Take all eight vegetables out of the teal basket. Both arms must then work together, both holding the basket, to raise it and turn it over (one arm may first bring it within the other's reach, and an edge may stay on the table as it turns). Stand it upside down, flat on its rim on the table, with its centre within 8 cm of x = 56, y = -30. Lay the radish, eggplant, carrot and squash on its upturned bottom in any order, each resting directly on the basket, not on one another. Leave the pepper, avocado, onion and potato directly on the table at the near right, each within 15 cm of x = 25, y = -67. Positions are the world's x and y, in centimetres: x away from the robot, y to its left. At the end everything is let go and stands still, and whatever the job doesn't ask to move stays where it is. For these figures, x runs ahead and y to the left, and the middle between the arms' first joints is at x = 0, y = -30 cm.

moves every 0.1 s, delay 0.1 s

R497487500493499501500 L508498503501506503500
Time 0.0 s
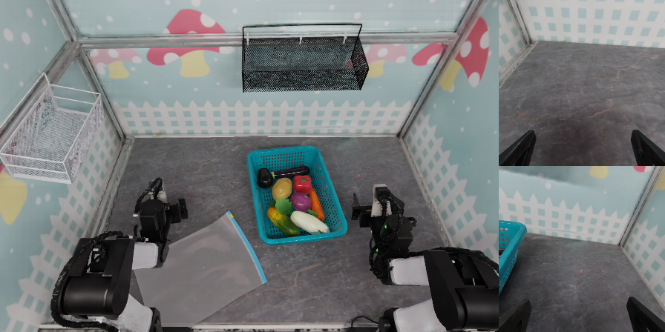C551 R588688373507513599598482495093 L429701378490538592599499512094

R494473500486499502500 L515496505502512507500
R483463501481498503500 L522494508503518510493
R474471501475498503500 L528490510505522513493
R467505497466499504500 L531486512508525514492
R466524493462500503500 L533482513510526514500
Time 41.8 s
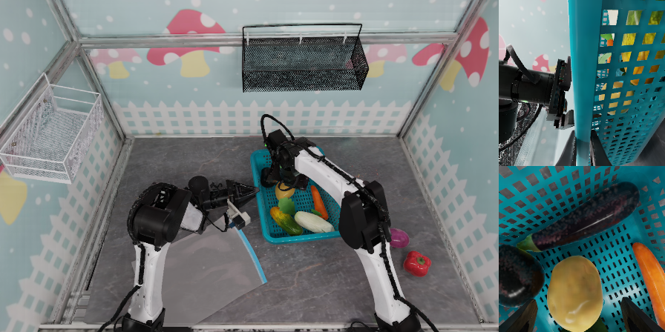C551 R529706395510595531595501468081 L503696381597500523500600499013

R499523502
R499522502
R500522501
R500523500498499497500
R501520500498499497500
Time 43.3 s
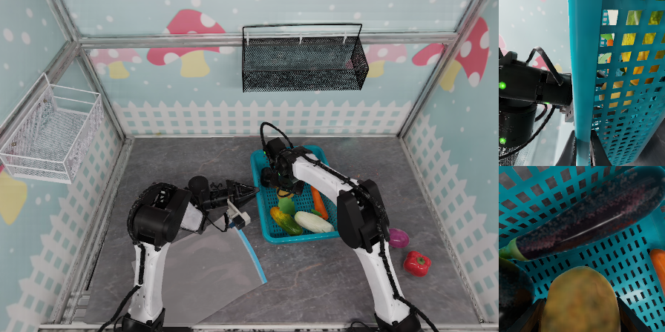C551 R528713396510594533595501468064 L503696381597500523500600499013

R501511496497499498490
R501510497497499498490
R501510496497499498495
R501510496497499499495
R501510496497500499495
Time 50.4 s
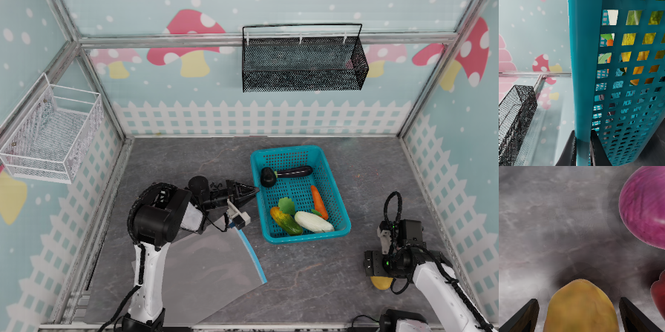C551 R590715328502595532600500494078 L503696381597500523500600499013

R500479501500497500500
R500459500499494500500
R499440501499486502500
R496435496497479503500
R486449493493474504500
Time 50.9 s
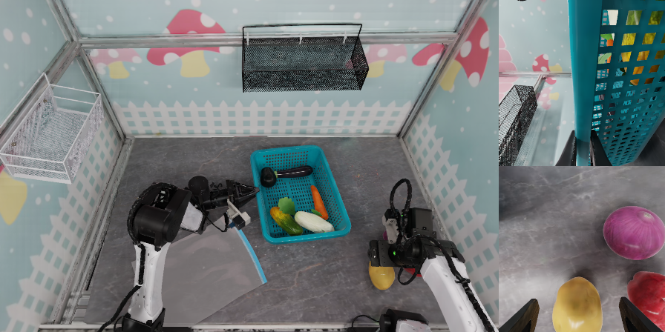C551 R592697333501592538600499501078 L503696381597500523500600499013

R475463494490470505500
R466481501489471505500
R460491508491472505500
R459499513492476505495
R460499517495479505495
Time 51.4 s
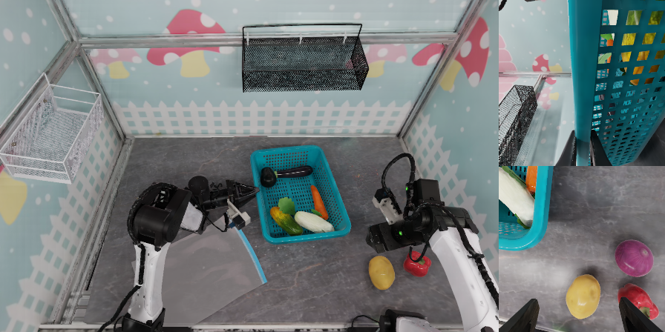C551 R582687338487595529594503533078 L503696381597500523500600499013

R462499521497481505494
R462499524498482505500
R462498526499482505500
R461497528499482504500
R461498528499481504495
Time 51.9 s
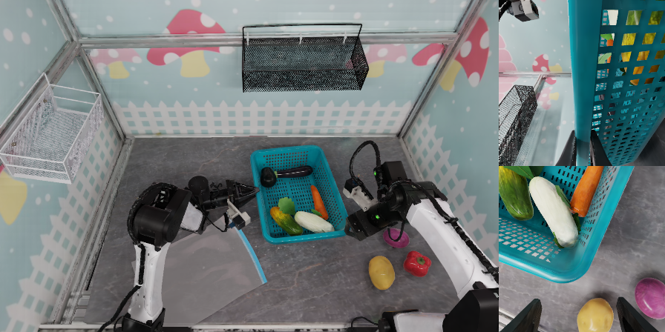C551 R568687348479596521585507552073 L503696381597500523500600499013

R461498527499481505495
R462499526499481505494
R462499525499481505500
R463499523499481505495
R467500519498483504500
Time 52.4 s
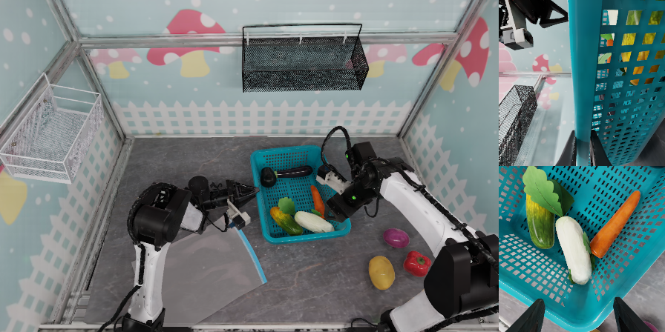C551 R554687360472595516572509569066 L503696381597500523500600499013

R473500513497485504500
R482501504496489503500
R486502500496490503500
R487502498495491503500
R486502500496491503500
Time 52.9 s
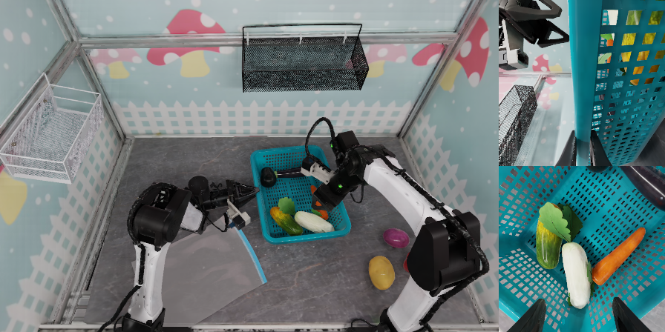C551 R547686367469594513563510577065 L503696381597500523500600499013

R487502499495492502500
R488503497495492502500
R489502497495493502500
R489503497495493502500
R489503497495493502500
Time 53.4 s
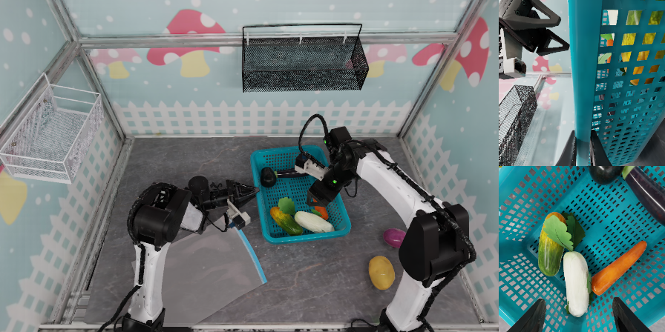C551 R543686370468594511559510580065 L503696381597500523500600499013

R491503495495494502500
R494503493495495502500
R496503492495496502500
R497503492496496502500
R496503493496496502500
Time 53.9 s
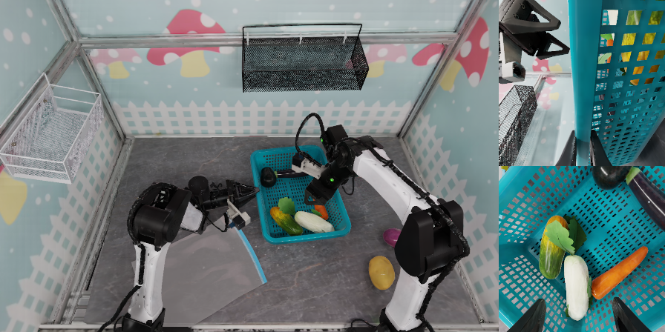C551 R542686370468594510557511581065 L503696381597500523500600499013

R497503493496496502500
R497503494496497502500
R498502495497498502500
R499500497
hold
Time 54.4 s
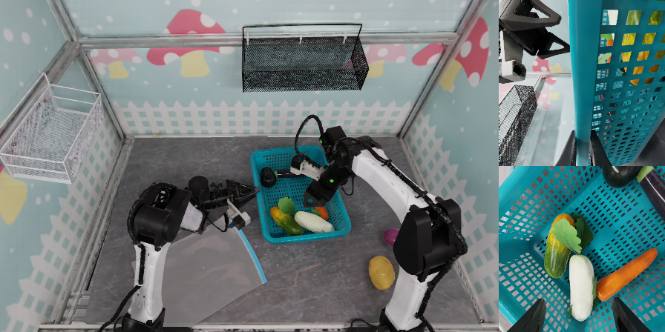C551 R541687368465594505554515583065 L503696381597500523500600499013

hold
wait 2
R502511499501500495500
R503523496502500490500
R506537494502499485500
R508544493503500481500
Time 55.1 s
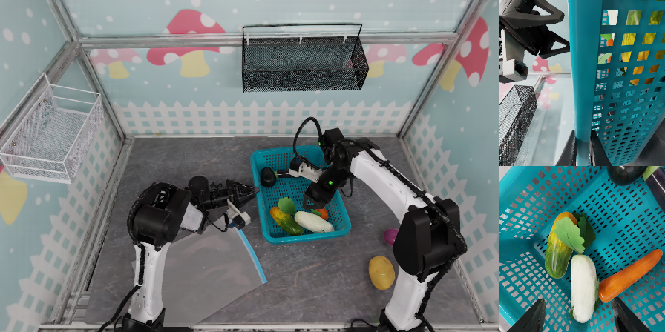C551 R540692366470595503553514584065 L503696381597500523500600499013

R510544499505501482500
R511543503505502485500
R510533506505503489500
R508530507504503492500
R506527507504503495500
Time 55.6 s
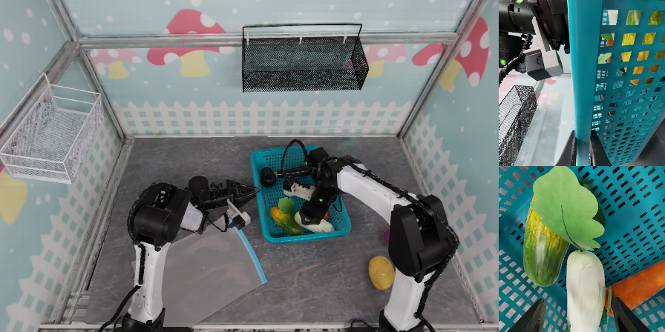C551 R542705364483598504552505585065 L503696381597500523500600499013

R505527505503503496500
R505522504502503496500
R504519504502503497500
R504517504503503497500
R505518502502502497500
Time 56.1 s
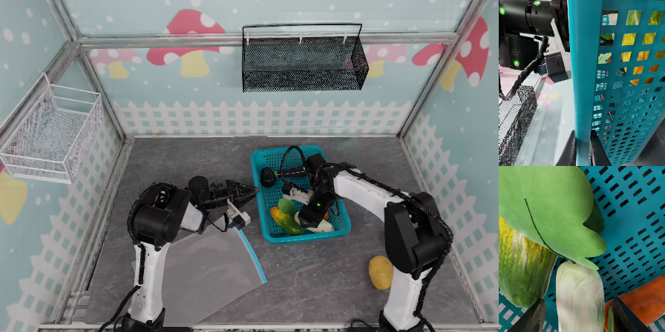C551 R542711365483598506552504585065 L503696381597500523500600499013

R505518501501502496500
R505515501501502496500
R505514500501502496500
R505515499501502496500
R505514499501502496500
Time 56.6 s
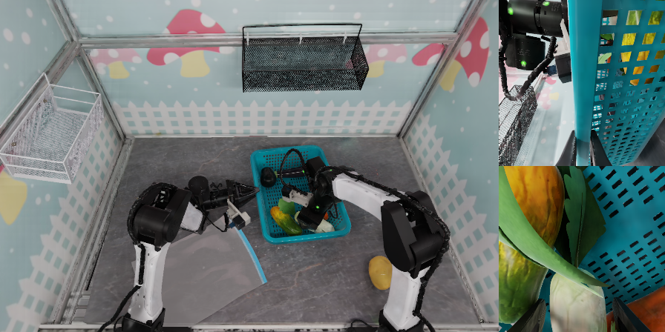C551 R542715365483598507552503585065 L503696381597500523500600499013

R505512499501502496495
R505510500501502496495
R506508500500503496490
R506508499500503496490
R506508499500502496490
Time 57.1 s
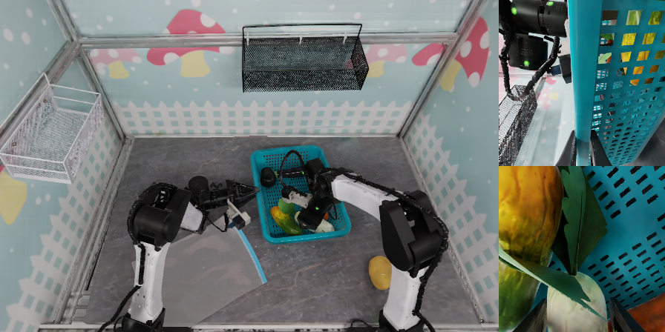C551 R542716365484598507552503585054 L503696381597500523500600499013

R505506499500502497490
R504504499500502498490
R503503500500501498490
R503502500500501499490
R503502499500500499495
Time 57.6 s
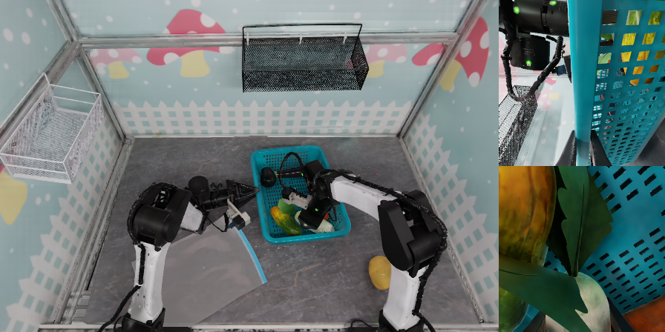C551 R542717365486599507553501584046 L503696381597500523500600499013

R502501499500500499495
R502501499500500499495
R502501499500500499505
R502500499
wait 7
R501480499
R500460499500502500500
R500439500502510502500
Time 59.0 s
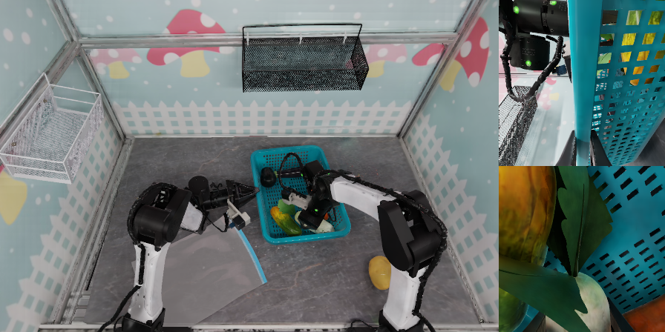C551 R543716365487599507554501584046 L503696381597500523500600499013

R499421500505518503500
R499414502508524506500
R499415504508527507500
R506430505507528507500
R514443506506528507500
